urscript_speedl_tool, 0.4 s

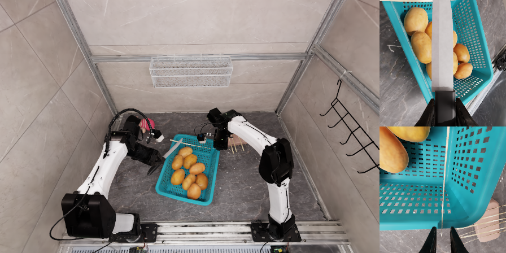R 144 753 502, -2 100 9, 15 -9 98, 18. L -141 677 382, 59 80 11, 72 -46 -52, 24. Camera 883, -1 76 65, 100 1 0

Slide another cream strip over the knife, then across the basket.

speedl(in_tool([-0.091, 0.027, -0.025, -0.15, 0.27, 0.58]), a=5) # right
rq_move(204) # right
speedl(in_tool([0.000, 0.000, 0.000, 0.00, 0.00, 0.00]), a=5) # left
rq_move(255) # left
